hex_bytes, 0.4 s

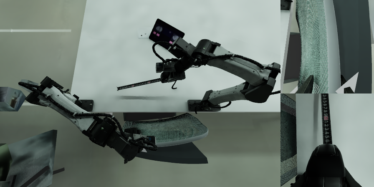R 152 656 321, -35 93 -1, -5 -1 100, 43. L 8 658 -15, 60 79 -11, -2 -12 -99, 43. Camera 856, 0 95 32, 100 0 0

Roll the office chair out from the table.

800800800800800800FFF80A7EB80680E7F781BFFF
